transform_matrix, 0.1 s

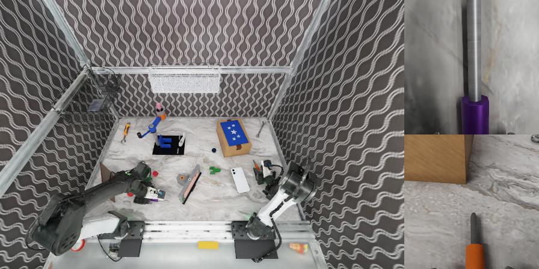R 317 -399 19, 89 24 -39, 26 -96 0, 46. L 144 198 20, -5 -25 -97, -99 15 1, 44. Camera -105 -61 883, 62 0 -79, 0 -100 1
right matrix: 0.378 0.264 0.887 0.317 0.106 -0.964 0.242 -0.399 0.920 0.002 -0.393 0.019; gripper: 0.046
left matrix: -0.146 -0.988 -0.047 0.144 -0.956 0.153 -0.252 0.198 0.256 0.008 -0.967 0.020; gripper: 0.044

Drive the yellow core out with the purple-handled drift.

right matrix: 0.378 0.259 0.889 0.308 0.100 -0.966 0.239 -0.399 0.920 -0.001 -0.391 0.055
left matrix: -0.144 -0.989 -0.039 0.144 -0.954 0.149 -0.260 0.198 0.263 0.000 -0.965 0.015
